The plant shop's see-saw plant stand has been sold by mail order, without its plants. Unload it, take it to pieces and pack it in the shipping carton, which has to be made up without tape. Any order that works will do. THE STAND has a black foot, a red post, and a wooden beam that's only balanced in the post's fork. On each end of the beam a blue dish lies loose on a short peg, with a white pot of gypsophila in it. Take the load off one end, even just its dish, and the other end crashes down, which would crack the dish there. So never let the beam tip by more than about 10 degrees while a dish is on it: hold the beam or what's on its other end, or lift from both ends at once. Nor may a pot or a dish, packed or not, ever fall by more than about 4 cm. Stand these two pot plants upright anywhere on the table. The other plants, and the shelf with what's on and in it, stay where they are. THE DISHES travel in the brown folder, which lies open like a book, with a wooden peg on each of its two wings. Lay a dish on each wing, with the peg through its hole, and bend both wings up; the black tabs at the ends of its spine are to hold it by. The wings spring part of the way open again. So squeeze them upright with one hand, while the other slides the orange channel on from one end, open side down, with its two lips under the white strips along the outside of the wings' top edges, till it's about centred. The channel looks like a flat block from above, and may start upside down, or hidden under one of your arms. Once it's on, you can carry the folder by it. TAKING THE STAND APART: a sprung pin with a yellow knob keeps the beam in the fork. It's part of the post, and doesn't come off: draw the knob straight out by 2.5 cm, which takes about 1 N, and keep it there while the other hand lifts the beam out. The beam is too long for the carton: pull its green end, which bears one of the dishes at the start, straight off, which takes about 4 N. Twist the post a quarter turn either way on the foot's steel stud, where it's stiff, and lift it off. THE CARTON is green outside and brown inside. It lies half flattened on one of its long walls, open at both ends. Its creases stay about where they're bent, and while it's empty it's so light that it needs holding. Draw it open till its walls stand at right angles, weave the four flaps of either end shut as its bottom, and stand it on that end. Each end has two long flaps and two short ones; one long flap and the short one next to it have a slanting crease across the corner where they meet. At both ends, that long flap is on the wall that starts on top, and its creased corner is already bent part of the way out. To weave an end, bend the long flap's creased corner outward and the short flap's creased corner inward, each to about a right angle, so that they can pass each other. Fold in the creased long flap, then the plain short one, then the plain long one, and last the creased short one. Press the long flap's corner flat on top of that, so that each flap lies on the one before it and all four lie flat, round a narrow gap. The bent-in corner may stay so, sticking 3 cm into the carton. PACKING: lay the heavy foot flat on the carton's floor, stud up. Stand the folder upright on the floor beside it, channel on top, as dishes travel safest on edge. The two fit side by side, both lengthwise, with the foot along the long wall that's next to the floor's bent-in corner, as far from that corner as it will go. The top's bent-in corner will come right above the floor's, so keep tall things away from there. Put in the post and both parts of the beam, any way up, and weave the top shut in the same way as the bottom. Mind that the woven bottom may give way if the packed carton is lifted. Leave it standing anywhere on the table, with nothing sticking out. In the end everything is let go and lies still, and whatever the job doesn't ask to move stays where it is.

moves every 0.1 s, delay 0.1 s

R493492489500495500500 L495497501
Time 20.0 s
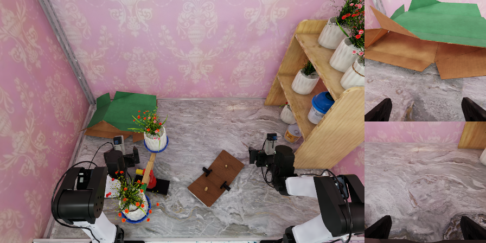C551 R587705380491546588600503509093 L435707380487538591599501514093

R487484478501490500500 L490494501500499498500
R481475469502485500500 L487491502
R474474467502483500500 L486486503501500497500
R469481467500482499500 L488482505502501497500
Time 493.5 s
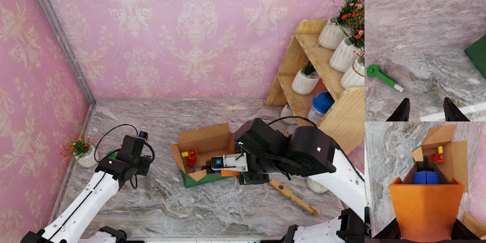C551 R541642328475589539496459591062 L461688355504581559597511479046

R491470540517497504500 L483494510509483498500
R489477543516496502500 L482494510509483498500
R487483547514495500500 L481495511510481498500
R484485556514495499500 L479499510509479498500
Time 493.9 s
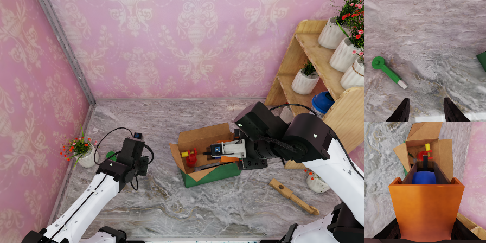C551 R541639339479587545492453588062 L456691355495579561599510495046

R483485545513496501500 L484496509509484499500
R484496537509495500500 L484496510509483499500
R487506530504495498500 L483499510509482499500
R488516532501495495500 L481502509508480499500
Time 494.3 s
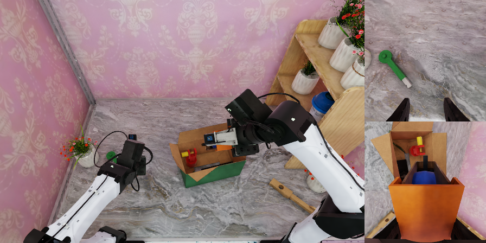C551 R539642348484588545486453587062 L453693356488578562599509508046

R488511528502496497500 L484500508507483499500
R489502519502496499500 L481502509508480499500
R491489511504496501500 L479505509509476499500
R493483508505497504500 L476511508509471499500
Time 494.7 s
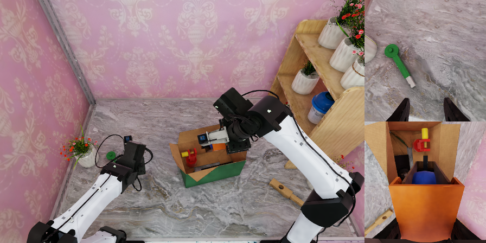C551 R538649354491592539480460589062 L448697356478577559596508525046

R495486507506498504500 L475513507509469499500
R495491506505498503500 L481504508510476500500
R495492506505498503500 L483502508510477500500
R495491507505498504500 L484501507510478500500
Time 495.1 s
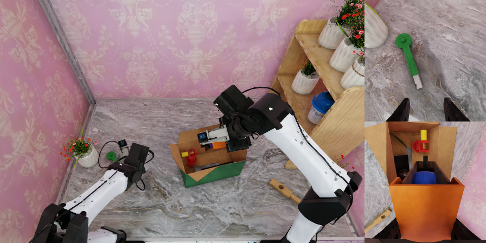C551 R538648354490591539479460589062 L444703356466577554589507545046

R494491507505499504500 L485504506509479500500
R494491508505499504500 L488499506509484501500
R494491508505499504500 L490497506509486501500
R494491508506499504500 L490497506508487502500
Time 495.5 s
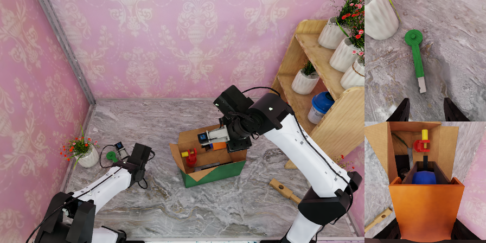C551 R538648354491592539479460589062 L441707357459576550581505559046

R493490509506499504500 L490500505507487502500
R493490509506499505500 L491500505506487502500
R493490509506499505500 L491498505507488502500
R493490509506499505500 L491497506507488502500
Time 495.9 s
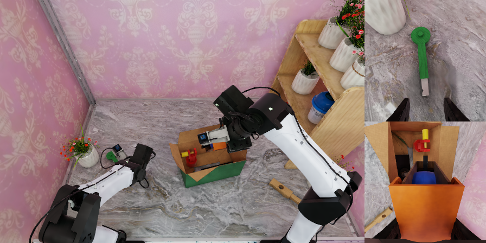C551 R538648353491592538479460589062 L439711356453576546574504568046

R493490509506499505500 L493493507507491502500
R493490509506499505500 L494491508507493502500
R493491509506499504500 L496488508507495502500
R494491507505499504500 L496487509506496503500
